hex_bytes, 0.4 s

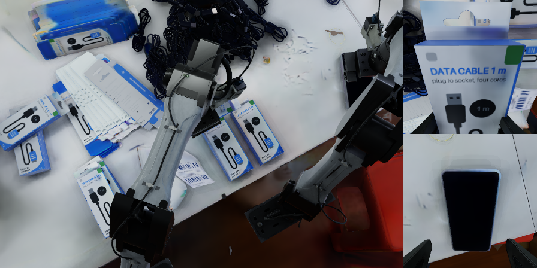R 400 1013 350, -2 100 -2, 100 2 6, 92. L -12 946 234, 2 100 4, 48 2 -88, 61. Camera 1078, 0 98 20, 100 0 0

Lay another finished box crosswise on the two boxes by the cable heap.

800800800800800800000AB299298B8017F18365C5
